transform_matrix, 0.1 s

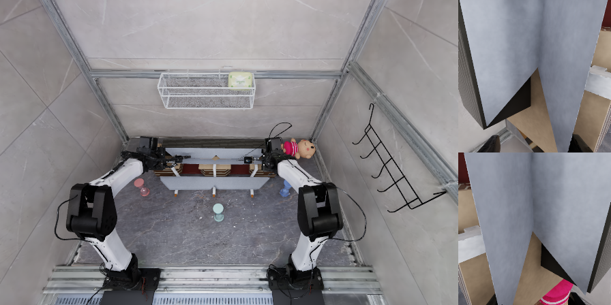R 480 -242 134, 68 -1 -73, 73 0 68, 50. L 485 266 138, 68 -1 -73, -73 1 -68, 50. Camera -125 -53 888, 65 -1 -76, 0 -100 0
right matrix: 0.009 0.734 0.679 0.480 1.000 -0.001 -0.011 -0.242 -0.008 0.679 -0.734 0.134; gripper: 0.050
left matrix: -0.015 -0.731 0.682 0.485 -1.000 0.014 -0.006 0.266 -0.005 -0.682 -0.732 0.138; gripper: 0.050

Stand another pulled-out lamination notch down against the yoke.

right matrix: 0.008 0.731 0.682 0.499 1.000 -0.001 -0.011 -0.242 -0.007 0.682 -0.731 0.157; gripper: 0.060
left matrix: -0.015 -0.736 0.677 0.504 -1.000 0.019 -0.001 0.266 -0.012 -0.677 -0.736 0.156; gripper: 0.059
